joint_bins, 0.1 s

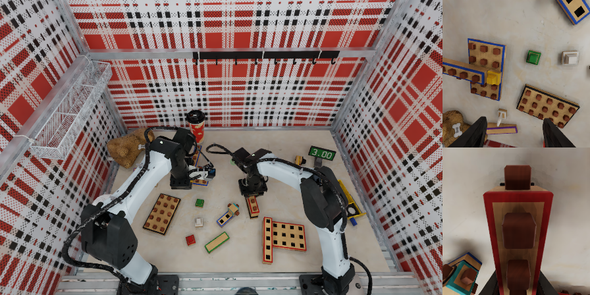R joints 37 122 94 -62 0 28, 320 -63 52, -1 0 -100, 15 -99 -1, 31. L joints -21 92 85 -70 -1 71, 314 183 190, 22 -8 -97, -97 3 -22, 59. Camera -122 57 899, 64 0 -77, -1 -100 -1

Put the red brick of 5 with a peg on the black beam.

128 128 127 128 128 128 47 128 128 128 128 128 128 164
